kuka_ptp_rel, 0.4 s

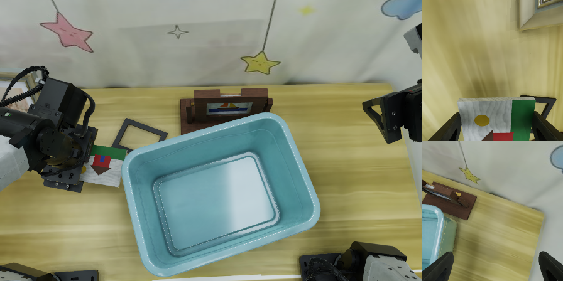R joints -10 65 83 -73 -15 -25, 261 -312 300, 59 15 -79, 31 -95 5, 94. L joints -19 84 55 -55 -4 -95, 250 236 75, 12 4 -99, 97 -24 10, 79. Camera 59 -5 726, 32 -5 -95, -6 -100 3

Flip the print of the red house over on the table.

R: PTP_REL {A1 1.62, A2 -5.40, A3 -6.64, A4 6.07, A5 -5.05, A6 -5.95}
L: PTP_REL {A1 6.13, A2 -6.92, A3 3.56, A4 -2.98, A5 7.08, A6 0.60}
L: GRIP(60.3)
